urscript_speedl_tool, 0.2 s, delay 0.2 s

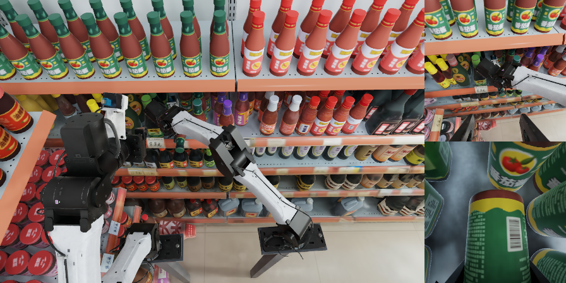R -149 843 632, 9 79 60, 99 -14 4, 59. L -198 489 355, 10 50 86, 99 0 -12, 51. Camera 881, -2 84 55, 100 2 0

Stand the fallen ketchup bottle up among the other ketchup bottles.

speedl(in_tool([0.003, 0.003, -0.046, -0.02, 0.32, 0.04]), a=5) # right
rq_move(206) # right
speedl(in_tool([0.000, 0.000, 0.000, 0.00, 0.00, 0.00]), a=5) # left
rq_move(119) # left
